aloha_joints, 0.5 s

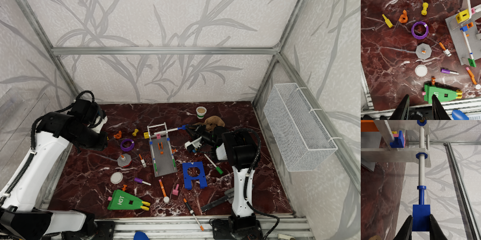R joints 8 125 49 76 -50 -90, 450 -112 120, 53 85 0, 0 0 100, 23. L joints -14 78 90 -84 -2 -6, 262 239 268, 31 -4 -95, -14 -99 0, 31. Camera -121 -72 892, 63 0 -78, -1 -100 0
[-0.240, 1.363, 1.575, -1.460, -0.033, -0.098, 0.33, 0.141, 2.185, 0.858, 1.319, -0.869, -1.572, 0.25]

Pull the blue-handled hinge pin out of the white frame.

[-0.240, 1.363, 1.575, -1.460, -0.033, -0.098, 0.32, 0.022, 2.209, 0.886, 1.329, -0.971, -1.558, 0.00]
